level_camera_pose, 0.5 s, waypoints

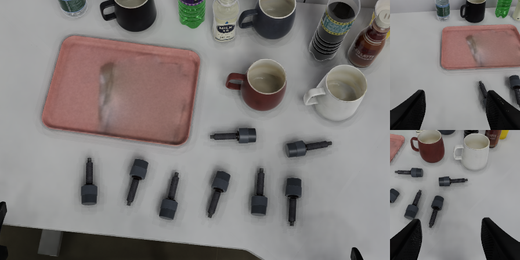R 256 699 66, -9 59 81, 99 1 10, 53. L -312 697 133, 16 54 82, 98 1 -20, 56. Camera 950, 0 94 34, 100 0 0
R564675266491559581599501510053 L422674283516554582598501480056

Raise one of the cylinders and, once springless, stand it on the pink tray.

R547674284470581550592538494029 L432687293520589541597490477052
